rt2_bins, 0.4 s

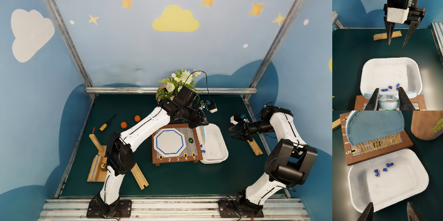R 315 -294 187, 19 72 -67, 97 -26 -1, 48. L 327 -142 269, 9 -80 -59, -100 -8 -5, 24. Camera -125 58 890, 64 -1 -77, 0 -100 2

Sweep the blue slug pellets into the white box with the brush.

0 128 128 128 128 128 128 121 128 130 129 128 128 129 255
